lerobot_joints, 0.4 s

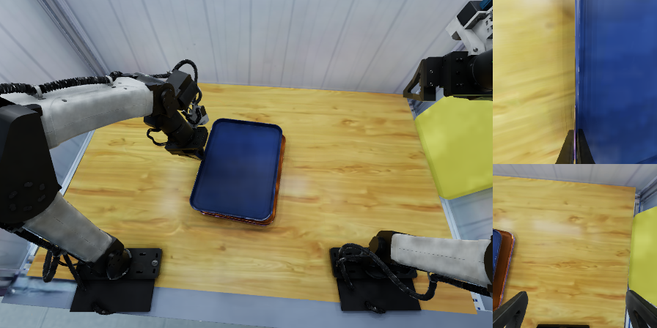R joints -13 78 97 -83 -7 -12, 279 -356 299, 45 1 -89, 1 -100 -1, 94. L joints -25 102 69 -53 18 -15, 272 124 61, -8 -31 -95, -16 -93 32, 3. Camera -33 0 615, 45 0 -89, 0 -100 0
{"right_j1.pos": -13.2, "right_j2.pos": 77.9, "right_j3.pos": 97.2, "right_j4.pos": -83.2, "right_j5.pos": -6.6, "right_j6.pos": -12.2, "right_grip.pos": 100, "left_j1.pos": -25.1, "left_j2.pos": 101.8, "left_j3.pos": 68.5, "left_j4.pos": -53.5, "left_j5.pos": 18.4, "left_j6.pos": -15.4, "left_grip.pos": 4}

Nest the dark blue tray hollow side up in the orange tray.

{"right_j1.pos": -13.2, "right_j2.pos": 77.9, "right_j3.pos": 97.2, "right_j4.pos": -83.2, "right_j5.pos": -6.6, "right_j6.pos": -12.2, "right_grip.pos": 100, "left_j1.pos": -25.9, "left_j2.pos": 101.7, "left_j3.pos": 68.4, "left_j4.pos": -52.4, "left_j5.pos": 20.4, "left_j6.pos": -15.4, "left_grip.pos": 0}
